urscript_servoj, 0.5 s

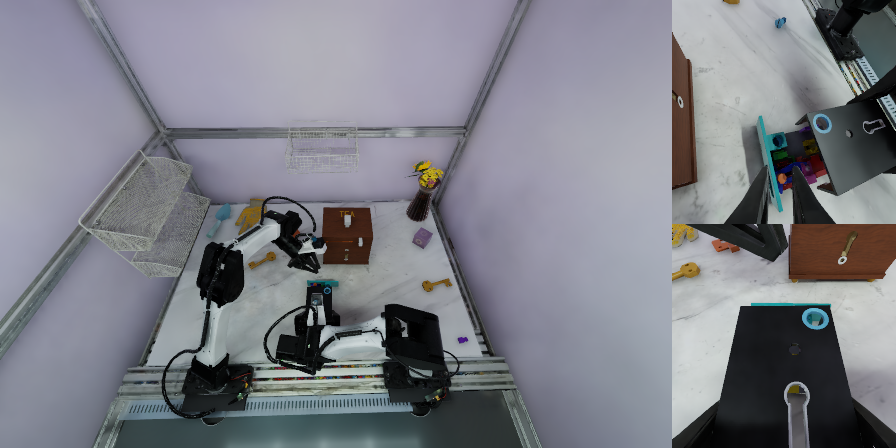R joints 83 102 59 -38 53 79, 169 -1 84, 79 -1 -62, -1 -100 0, 87. L joints -25 128 106 -74 51 77, 319 10 119, -39 -68 -62, -92 28 27, 17. Camera -109 -49 904, 63 -2 -78, -3 -100 0
servoj([1.4477, 1.7773, 1.0316, -0.6705, 0.9163, 1.3872]) # right
rq_move(23) # right
servoj([-0.4364, 2.2322, 1.8492, -1.2931, 0.8867, 1.3524]) # left
rq_move(210) # left

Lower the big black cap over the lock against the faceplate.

servoj([1.4551, 1.7976, 1.0113, -0.6458, 0.9599, 1.4148]) # right
rq_move(40) # right
servoj([-0.4446, 2.4349, 1.7504, -1.0137, 0.9772, 1.7226]) # left
rq_move(254) # left
